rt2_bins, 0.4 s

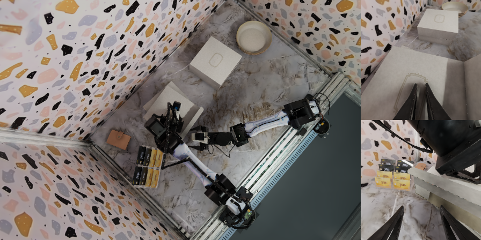R 386 192 116, 76 57 -30, 60 -80 1, 69. L 508 138 147, 28 -72 -64, -94 -34 -3, 16. Camera 367 282 1164, 10 -13 -99, -79 -62 0

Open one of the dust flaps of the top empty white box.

0 128 128 128 128 128 128 65 128 128 128 127 129 128 212
